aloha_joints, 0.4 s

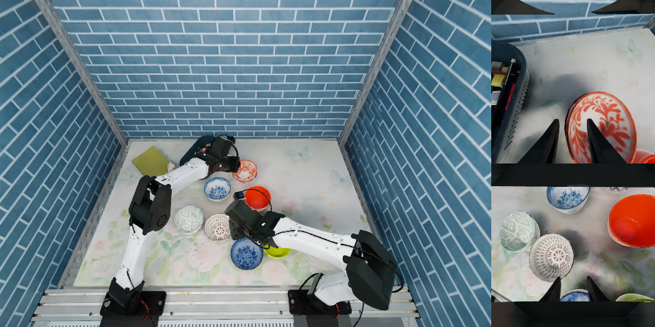R joints 56 79 52 -29 12 35, 227 -36 113, 48 32 -82, 34 -93 -17, 39. L joints -31 133 110 -23 1 -16, 525 -18 90, 58 -37 -72, -34 -92 20, 40. Camera -127 -58 883, 64 -1 -77, -1 -100 0
[-0.537, 2.328, 1.915, -0.403, 0.017, -0.271, 0.43, 0.973, 1.387, 0.906, -0.503, 0.213, 0.605, 0.43]

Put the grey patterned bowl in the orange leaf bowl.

[-0.531, 2.224, 1.877, -0.505, 0.017, -0.263, 0.43, 0.973, 1.387, 0.906, -0.503, 0.213, 0.605, 0.43]
